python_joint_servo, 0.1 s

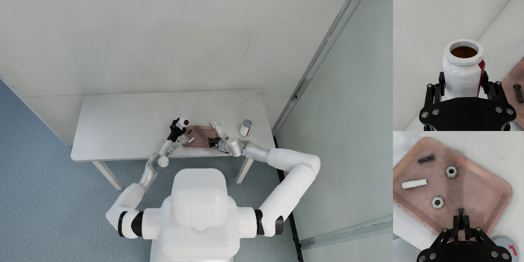R joints 88 44 -116 -102 102 18 -25, 512 -91 43, 57 36 -74, 54 -84 0, 7. L joints -17 27 38 -86 13 -1 8, 589 84 107, 90 -44 4, -29 -67 -69, 52. Camera -147 31 1257, 51 -3 -86, -1 -100 2
right.servo_j([1.544, 0.767, -2.022, -1.779, 1.782, 0.309, -0.438])
right.gripper.move(0.007)
left.servo_j([-0.304, 0.478, 0.671, -1.505, 0.221, -0.016, 0.142])
left.gripper.move(0.052)

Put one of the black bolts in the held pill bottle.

right.servo_j([1.642, 0.695, -1.936, -1.735, 1.862, 0.510, -0.396])
right.gripper.move(0.000)
left.gripper.move(0.012)
